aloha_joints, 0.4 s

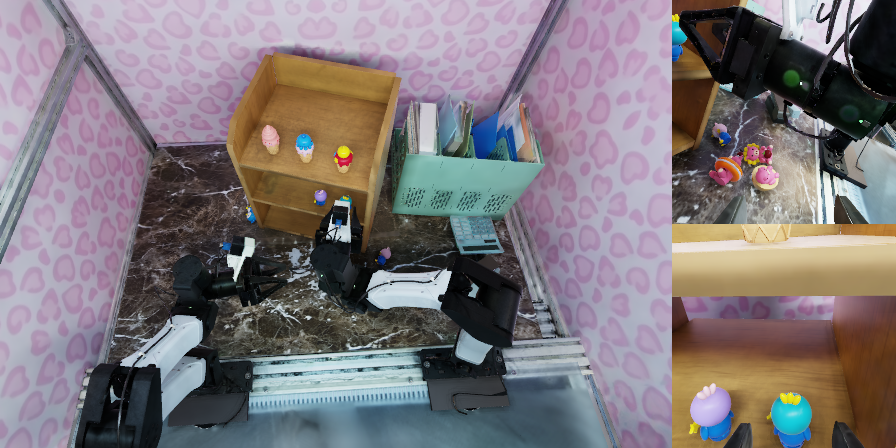R joints 63 98 50 39 74 9, 320 -35 232, 98 -20 -5, -20 -98 -2, 42. L joints -8 61 10 48 75 -24, 185 115 199, 12 -99 -2, -88 -11 46, 47. Camera -110 2 972, 47 -2 -88, -6 -100 -1
[-0.143, 1.056, 0.173, 0.829, 1.312, -0.417, 0.51, 1.105, 1.717, 0.881, 0.679, 1.300, 0.165, 0.46]

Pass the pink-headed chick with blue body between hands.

[-0.143, 1.056, 0.173, 0.829, 1.312, -0.417, 0.51, 1.227, 1.537, 0.813, 0.136, 1.245, 0.545, 0.51]
